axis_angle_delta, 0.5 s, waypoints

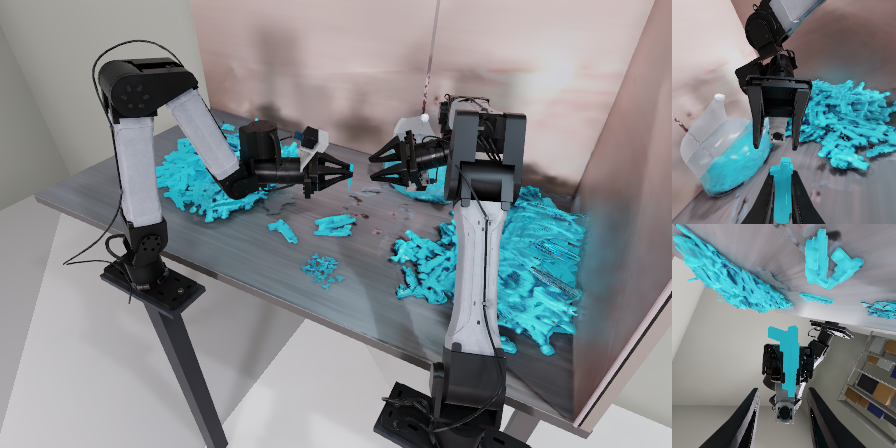R 381 3 166, -34 88 -34, -78 -46 -42, 44. L 343 51 163, 53 -85 -4, -80 -48 -36, 15. Camera -314 -297 602, 68 39 -62, 50 -87 0

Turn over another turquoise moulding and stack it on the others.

right position: -0.5 0.3 0.1; rotation: 0.37 0.90 0.22 2.6; gripper: 4.3
left position: -0.2 0.0 1.0; rotation: -0.28 -0.96 -0.06 2.7; gripper: 0.9
